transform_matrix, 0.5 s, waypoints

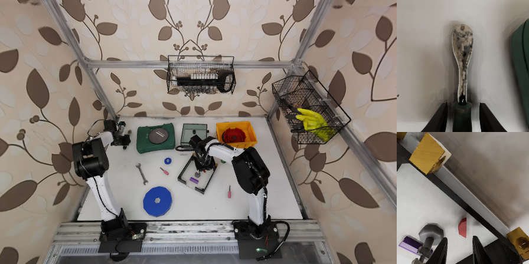R 296 -73 39, 1 2 -100, 25 -97 -1, 32. L 507 425 21, 50 -1 -87, -2 -100 0, 39. Camera -121 -35 885, 63 -1 -78, -1 -100 0
right matrix: 0.968 0.253 0.010 0.296 0.252 -0.967 0.016 -0.073 0.014 -0.013 -1.000 0.039; gripper: 0.032
left matrix: 0.866 -0.017 0.500 0.507 -0.012 -1.000 -0.012 0.425 0.500 0.004 -0.866 0.021; gripper: 0.039

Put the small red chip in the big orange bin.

right matrix: 0.970 0.244 0.001 0.293 0.244 -0.970 0.007 -0.077 0.003 -0.006 -1.000 0.020
left matrix: 0.870 -0.026 0.492 0.503 -0.020 -1.000 -0.017 0.421 0.492 0.005 -0.870 0.059; gripper: 0.040
